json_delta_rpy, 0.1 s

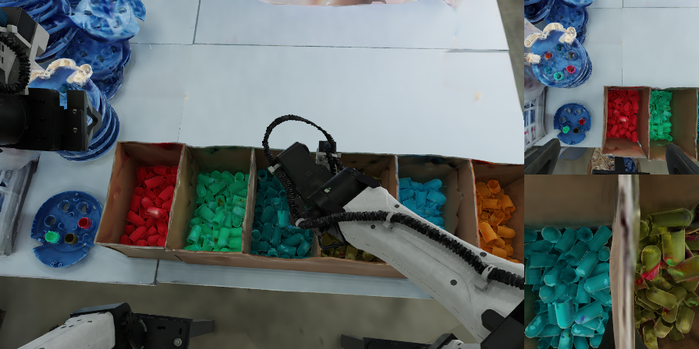R 255 -62 112, 28 -2 -96, -2 -100 2, 6. L 272 301 375, 49 -1 -87, 1 -100 1, 94. Camera 60 -3 784, 35 7 -93, 10 -99 -4

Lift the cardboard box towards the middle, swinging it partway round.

{"right": {"position": {"x": -0.9, "y": 0.3, "z": 6.4}, "rotation": {"roll": 0.0, "pitch": 0.2, "yaw": -0.1}, "grip": 0.00}}
